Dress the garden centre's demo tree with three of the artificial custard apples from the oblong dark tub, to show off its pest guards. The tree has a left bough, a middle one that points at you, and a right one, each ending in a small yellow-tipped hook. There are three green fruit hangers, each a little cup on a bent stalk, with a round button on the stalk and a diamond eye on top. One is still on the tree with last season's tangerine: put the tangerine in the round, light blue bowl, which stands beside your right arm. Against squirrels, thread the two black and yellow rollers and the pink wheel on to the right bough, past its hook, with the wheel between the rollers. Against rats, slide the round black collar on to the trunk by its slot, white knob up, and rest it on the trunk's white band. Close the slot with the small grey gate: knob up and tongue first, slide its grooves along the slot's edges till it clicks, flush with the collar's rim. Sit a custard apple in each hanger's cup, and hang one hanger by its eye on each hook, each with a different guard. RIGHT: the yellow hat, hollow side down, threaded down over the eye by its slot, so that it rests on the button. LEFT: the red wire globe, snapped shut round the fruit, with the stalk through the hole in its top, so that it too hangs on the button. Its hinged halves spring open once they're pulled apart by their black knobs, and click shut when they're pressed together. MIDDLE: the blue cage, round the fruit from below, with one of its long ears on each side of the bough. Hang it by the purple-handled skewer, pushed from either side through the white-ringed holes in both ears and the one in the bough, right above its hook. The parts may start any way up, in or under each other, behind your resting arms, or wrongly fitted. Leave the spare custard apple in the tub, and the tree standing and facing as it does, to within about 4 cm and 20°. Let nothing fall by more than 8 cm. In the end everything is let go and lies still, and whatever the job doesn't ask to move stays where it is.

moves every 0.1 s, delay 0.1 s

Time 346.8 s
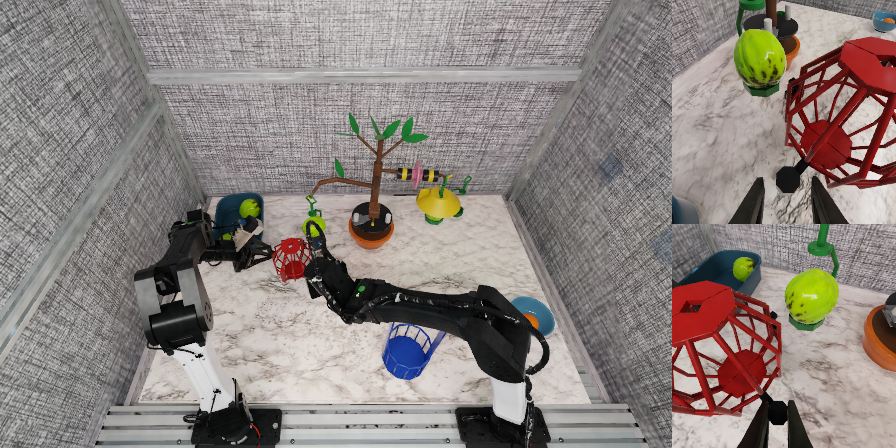C550 R486684368467552579592500538014 L452687382582548531539493408032

L502489502505500502500
L502489502505500503500
L503488502505500503500
L503488502505500502500
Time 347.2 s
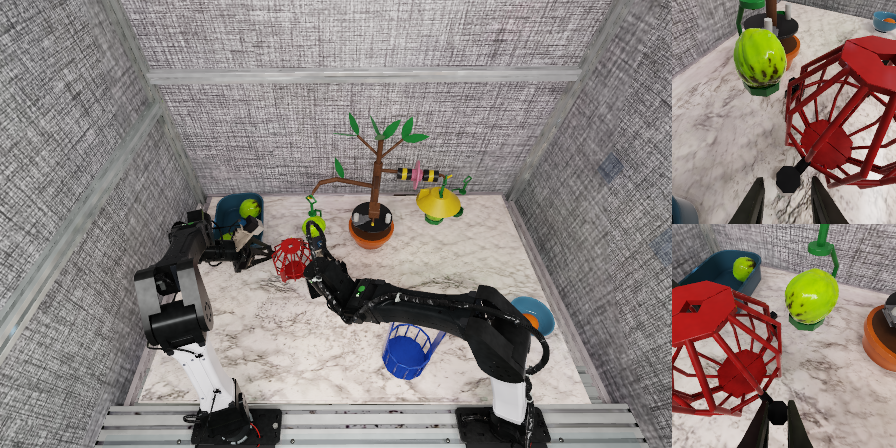C550 R486684368467552579592500538014 L452688382582548531539493408032

L502489502505500502500
L502489502504500502500
L502489502504501502500
L502489502504500502500
L502489502504500502500
L502489502505501502500
L502489502504501502500
L502489502504501503500
L502489502504500502500
L502489503505500503500
L502489503505501503500
L502489502504501502500
L502489502504501502500
L502489503504500502500
L502488503505500503500
L502488503505500503500
L502489502505501503500
L502489502505501503500
L502489502505501503500
L502489502504500502500
L502489502504500502500
L502489502504500502500
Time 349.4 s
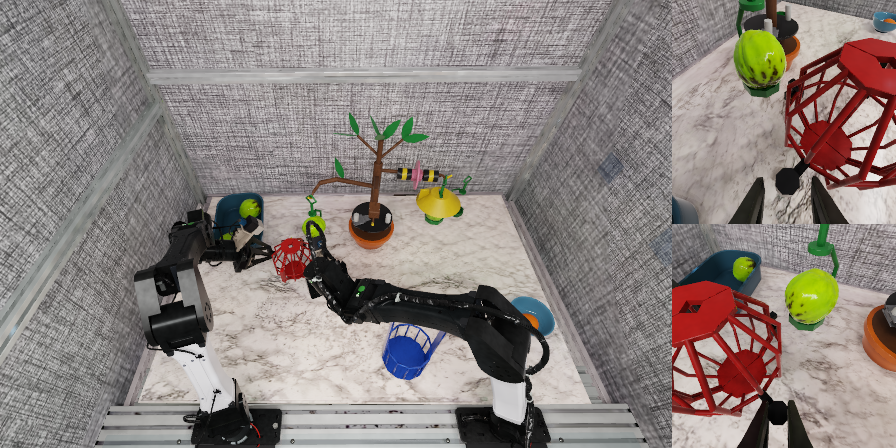C550 R486684368467552579592500538014 L452687382582548531539494408032

L501491502504500502500
L501491503504500502500
L501492503504500502500
L501492503504500502500
L501492503504500502500
L501492502503500502500
L501492502503500502500
L501493502503500502500
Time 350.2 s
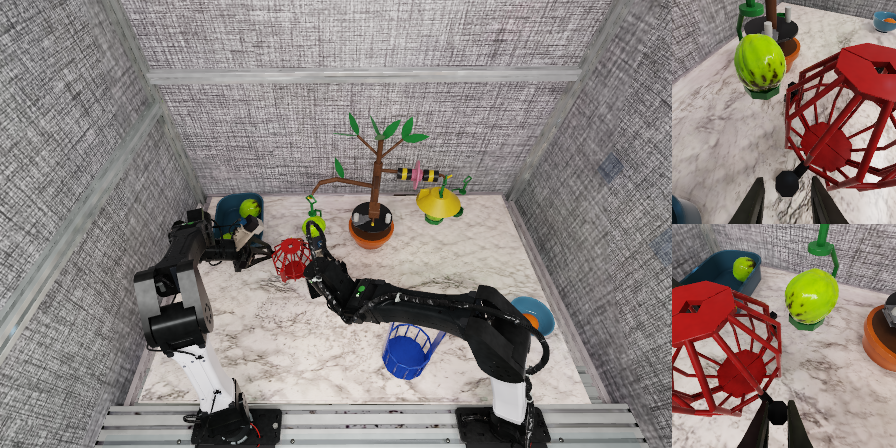C550 R486684368467552579592500538014 L453686382582548532538495408032

L500494502502500502500
L500495502
L500495502
L500495502
L500495502
L500495502
L500495502
L500495502
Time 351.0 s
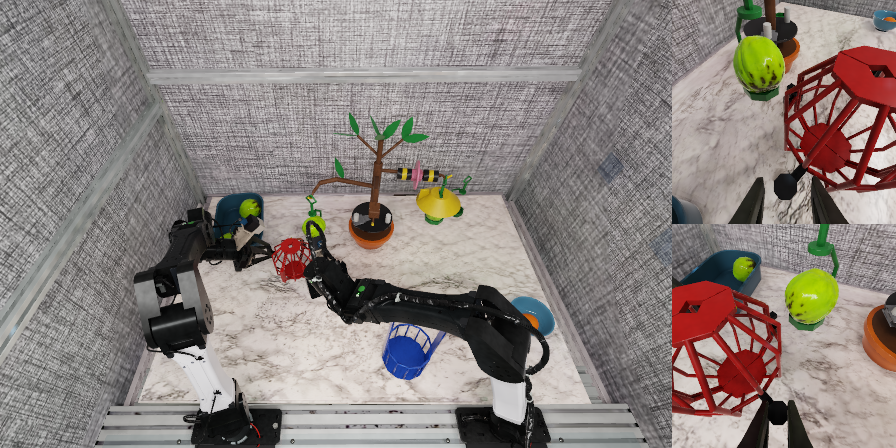C550 R486684368467552579592500538014 L453686382581549532538496408032

L499496502
L499497502
L499498503
L499498502
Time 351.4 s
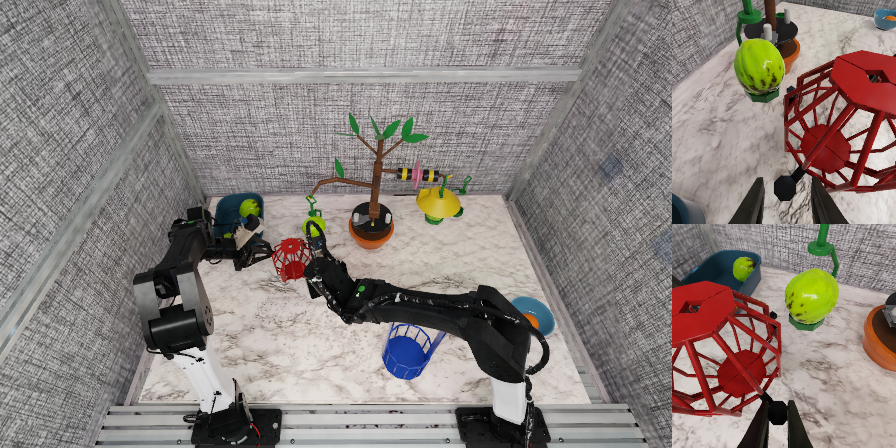C550 R486684368467552579592500538014 L453685382581549532538497408032

L499499502
hold
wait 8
L500500501500500500468
L500500501500500500468
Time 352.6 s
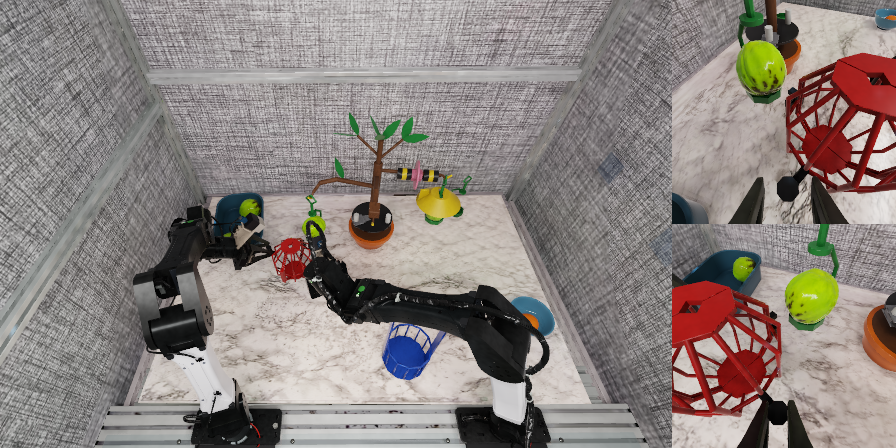C550 R486684368467552579592500538014 L453684382581549532538498408013

L500501501500500500487
L500501500500500500488
L500501500500500500488
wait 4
R503500500500506500490 L498501503501495500490
R507500499501512500490 L496500505501489500490
R510501500501518500490 L494501506501484500490
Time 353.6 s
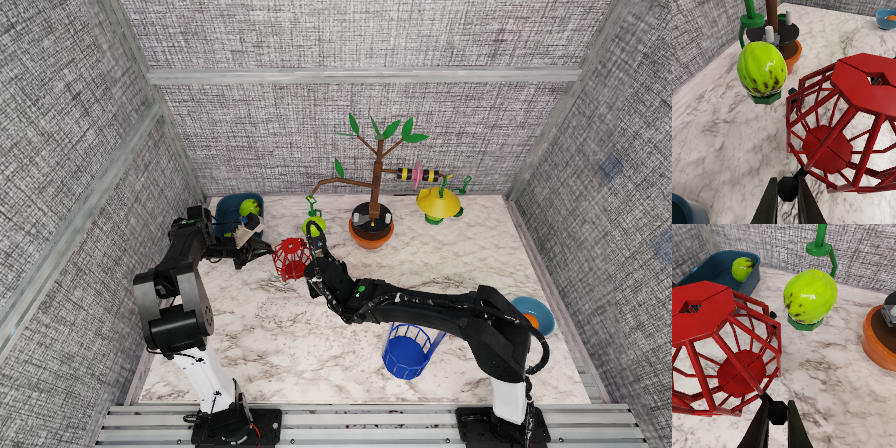C550 R487685368469552580593500536014 L453685382580549535541498409013

R510500500501522500490 L493499508501482500490
R509499501501523500490 L492499508501480500490
R510500500501524500490 L493501507501479500490
R510501499501524499490 L494502505501479499490
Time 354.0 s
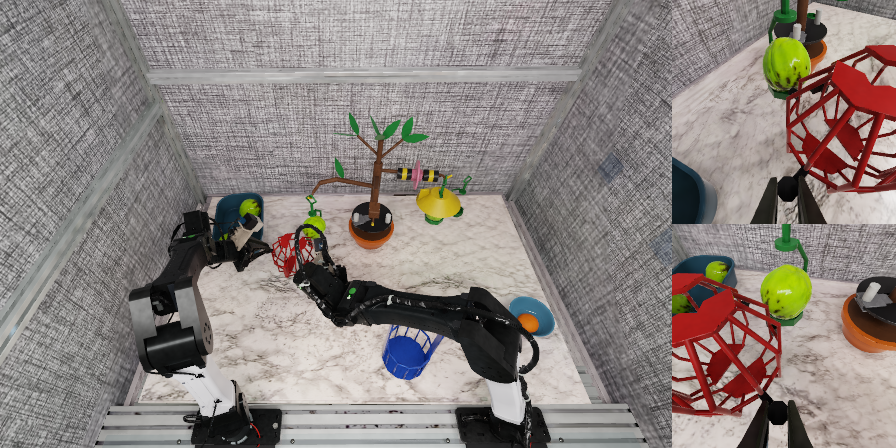C550 R488685368483551584598500519014 L450685384572549548556498417013

R510501499501524499490 L495501505501479499490
R511500502501522499490 L500500509501483499490
R513500505501519499490 L504500511501486500490
R516500513501513499490 L510500517501492499490
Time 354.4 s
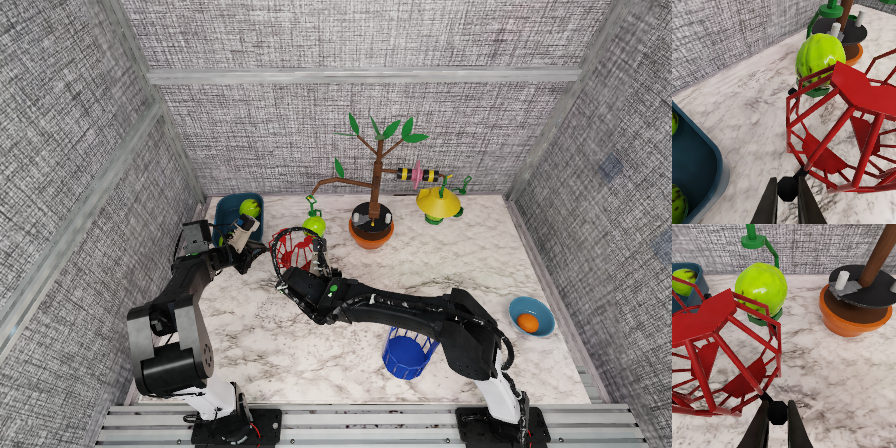C550 R489685368501552586600501498014 L448685385560550563573499431014

R516500519501508499490 L511501521501495499490
R515500523501504498490 L512502525501497499490
R514501527 L512503529
R513501529 L511503531
